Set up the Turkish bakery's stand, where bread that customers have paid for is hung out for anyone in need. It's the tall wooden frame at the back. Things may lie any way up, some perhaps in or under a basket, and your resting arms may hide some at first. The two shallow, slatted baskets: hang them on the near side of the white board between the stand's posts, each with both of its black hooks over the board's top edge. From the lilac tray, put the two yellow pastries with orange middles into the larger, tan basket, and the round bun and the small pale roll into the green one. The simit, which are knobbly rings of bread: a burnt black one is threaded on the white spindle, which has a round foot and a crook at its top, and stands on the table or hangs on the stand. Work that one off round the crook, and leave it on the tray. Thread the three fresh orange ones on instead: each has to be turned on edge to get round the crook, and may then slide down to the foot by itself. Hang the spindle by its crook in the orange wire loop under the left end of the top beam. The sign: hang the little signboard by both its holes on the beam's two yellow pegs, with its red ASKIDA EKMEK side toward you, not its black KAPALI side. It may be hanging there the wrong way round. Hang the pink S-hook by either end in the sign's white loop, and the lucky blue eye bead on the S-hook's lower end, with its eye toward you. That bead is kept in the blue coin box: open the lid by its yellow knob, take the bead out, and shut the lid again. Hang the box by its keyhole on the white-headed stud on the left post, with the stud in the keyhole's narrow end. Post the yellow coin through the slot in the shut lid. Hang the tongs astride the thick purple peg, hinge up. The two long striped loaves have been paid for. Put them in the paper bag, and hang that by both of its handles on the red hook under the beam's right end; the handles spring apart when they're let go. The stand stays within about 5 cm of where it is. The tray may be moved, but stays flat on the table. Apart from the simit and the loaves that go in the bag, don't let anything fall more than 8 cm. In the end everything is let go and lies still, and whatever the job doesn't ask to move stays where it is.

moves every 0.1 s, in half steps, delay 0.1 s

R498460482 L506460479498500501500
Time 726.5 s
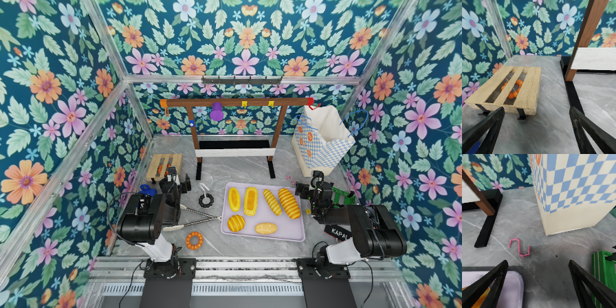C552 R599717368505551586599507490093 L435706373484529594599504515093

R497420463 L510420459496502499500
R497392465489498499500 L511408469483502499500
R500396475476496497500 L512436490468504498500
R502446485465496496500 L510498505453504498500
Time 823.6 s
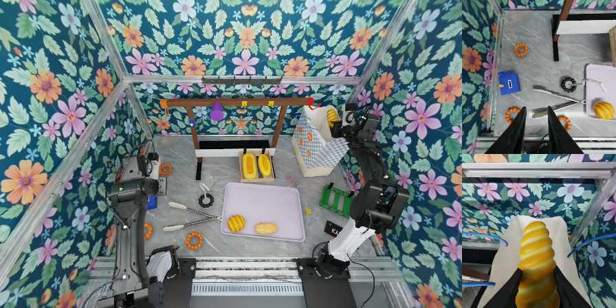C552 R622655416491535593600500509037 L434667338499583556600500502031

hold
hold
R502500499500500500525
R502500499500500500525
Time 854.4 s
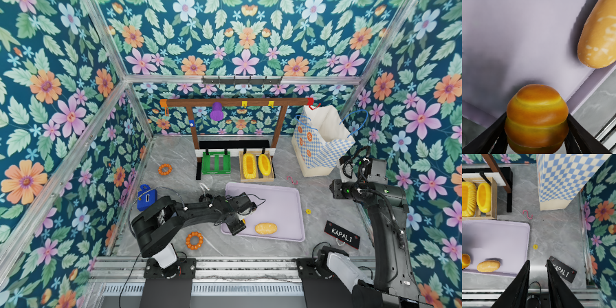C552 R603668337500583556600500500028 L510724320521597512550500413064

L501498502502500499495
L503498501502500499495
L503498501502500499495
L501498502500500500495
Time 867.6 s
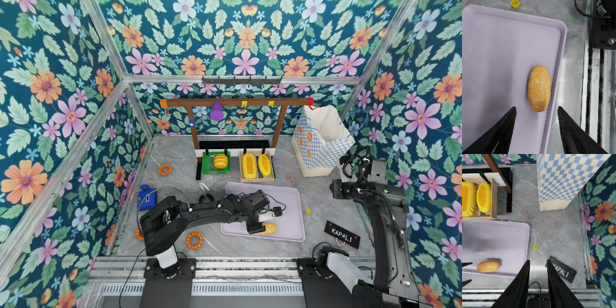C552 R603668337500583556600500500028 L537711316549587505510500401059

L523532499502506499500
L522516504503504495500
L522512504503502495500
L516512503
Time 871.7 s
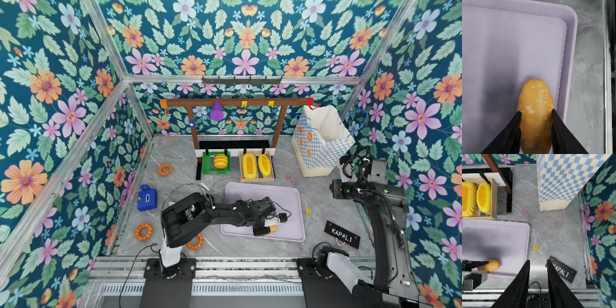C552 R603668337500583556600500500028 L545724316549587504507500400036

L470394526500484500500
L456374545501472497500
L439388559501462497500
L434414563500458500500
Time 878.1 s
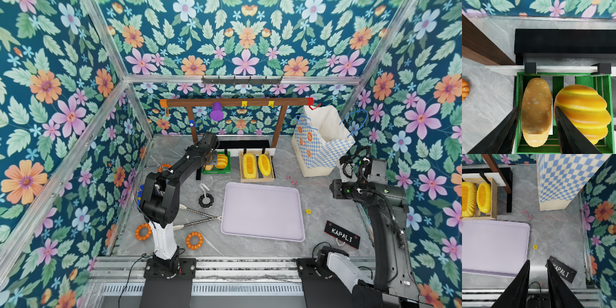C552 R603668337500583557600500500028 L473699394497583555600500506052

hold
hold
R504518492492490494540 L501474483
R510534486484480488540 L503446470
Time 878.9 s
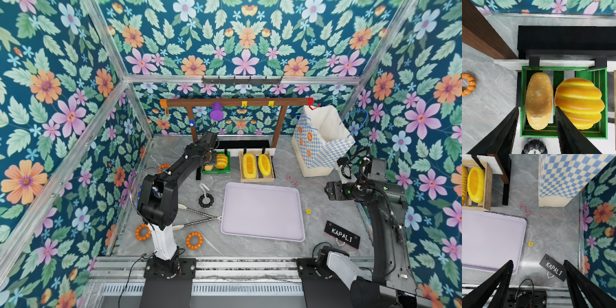C552 R605672336501586551599493509078 L472694390496585553600501507052

R509556468469470489500 L504430472
R512562465466468486500 L502460480
R515570460461464483500 L502480485
R518574457458462480500 L505478490
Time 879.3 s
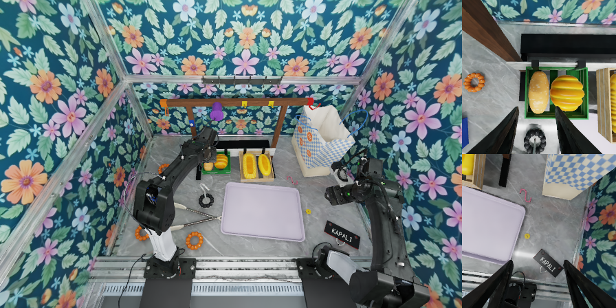C552 R607678334501592540596489524078 L472686388496584554600500506052

R520572456458460480500 L506476492
R522572455458460480500 L506476494
R521572454458460480500 L505476496
R523570453457460478500 L504476499
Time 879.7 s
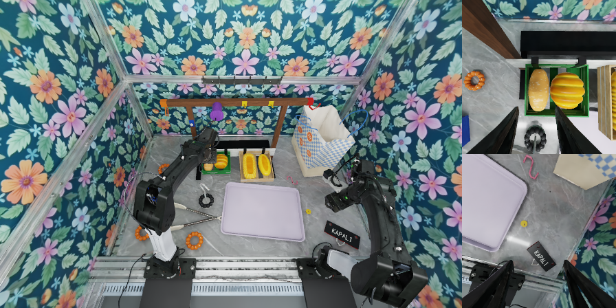C552 R610688331504597525589486543078 L472686387496585553600501506052

R523568453457460478500 L500482500
R526566456457460478500 L500490500
R525566459457458478500
R523564459459458477500
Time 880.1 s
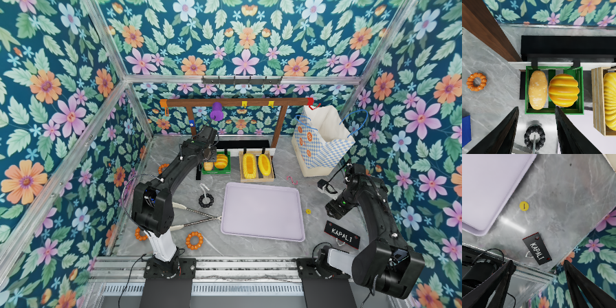C552 R614698326510599508579487560078 L473683386497584555600500506052

R516544465470468484500
R516540465470470484500
R515536468471472486500
R514542464469472487500
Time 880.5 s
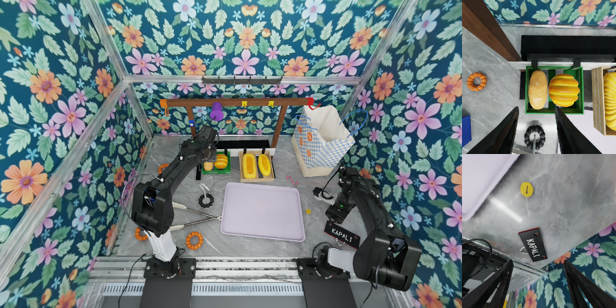C552 R617704324518598499568488573078 L473683386497584555600500506052

R510532465474480489500
R509526468476482491500
R507522470476484491500
R506526467474484491500
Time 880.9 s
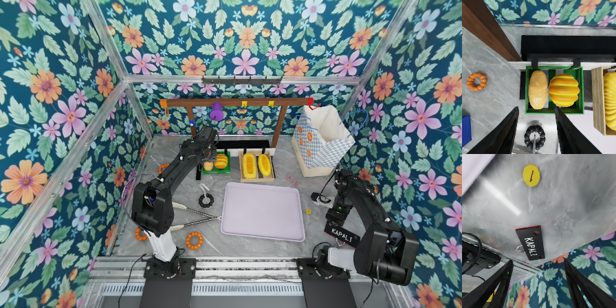C552 R618708323523597494560490579078 L473683386497584555600500506052

R506526465475484493500
R506524465475484493500
R506522465475484493500
R504520465477486493500
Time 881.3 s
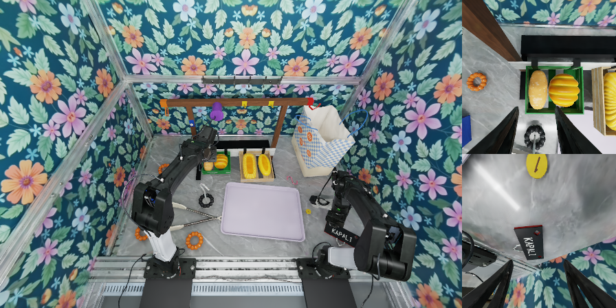C552 R620711322527596490556493583078 L473683386497584555600500506052

R502514466480490496500
R501510468482492497500
R499508469482494497500
R498508467483496499500
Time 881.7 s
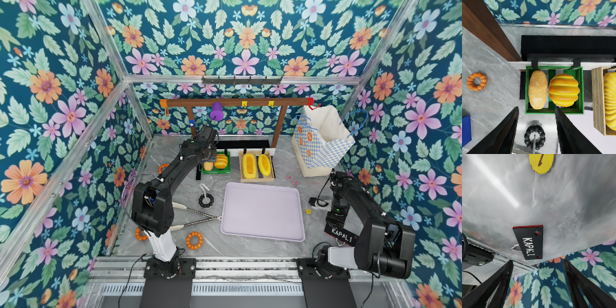C552 R620712322529595490553493585078 L473683386497584555600500506052

R498508467481496500500
R497506471483496499500
R497502478487498500500
R497500482492498500500
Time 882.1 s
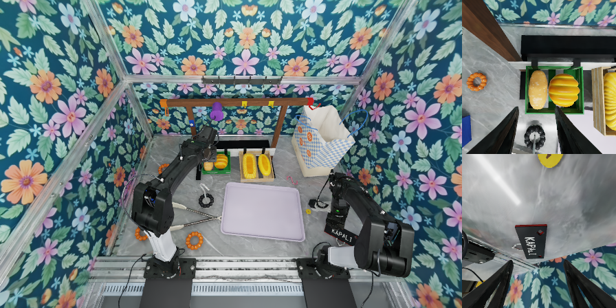C552 R620713320530594486551497586078 L473683386497584555600500506052

R498500488
R498500494
hold
hold
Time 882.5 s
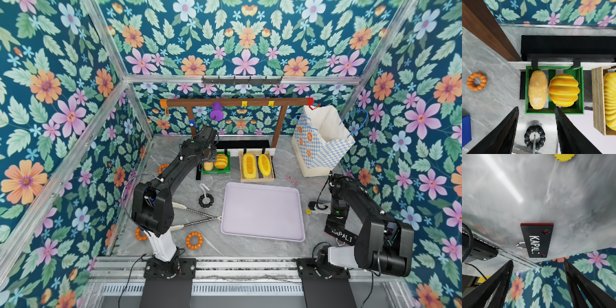C552 R620713318530594483551500586078 L473683386497584555600500506052

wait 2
R507522496
R512542490
R516554491
R516542503506500498500
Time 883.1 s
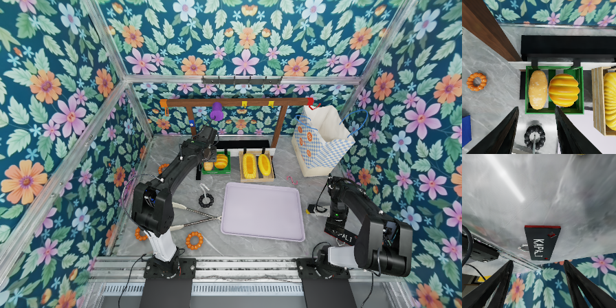C552 R620717315529594481550502587078 L473683386497584555600500506052

R517534514508500498500
R517532515508500498500
R516524512508500498500
R514520510506500498500
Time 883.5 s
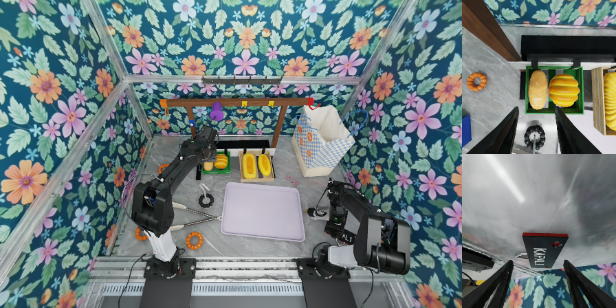C552 R621723314529594481550502587078 L473683386497584555600500506052

R512516511506500498500
R511516509
R513518507
R513518507
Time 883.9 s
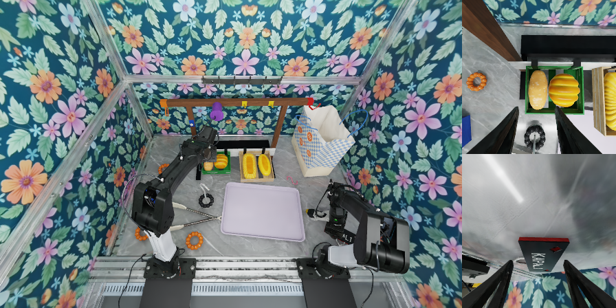C552 R622725314530594483549501587078 L473683386497584555600500506052

R513518507
R512518505
R512518505
R510514505
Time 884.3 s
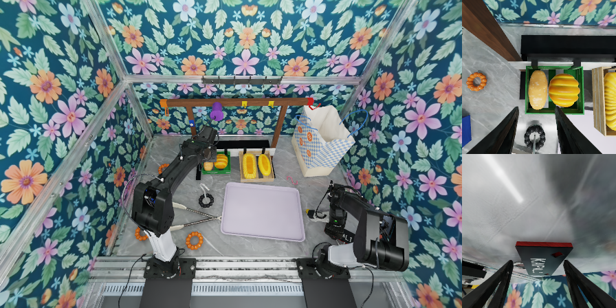C552 R622727314530594483549501587078 L473684386497584555600500506052

R509510508
R509506508504502499495
R508504506504502499495
R508504506502502499492
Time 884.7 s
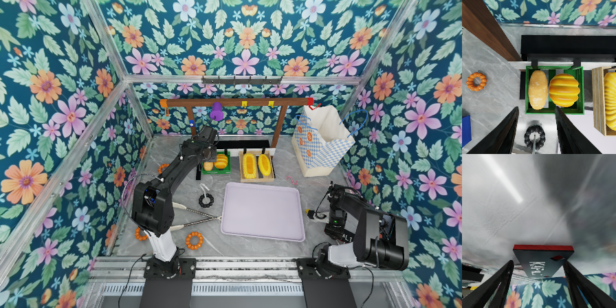C552 R623728314530594483549500587075 L473684386497584555600500506052

R508504504502502499492
R506504505502502499492
R504502505502502499492
R501500504502502499492
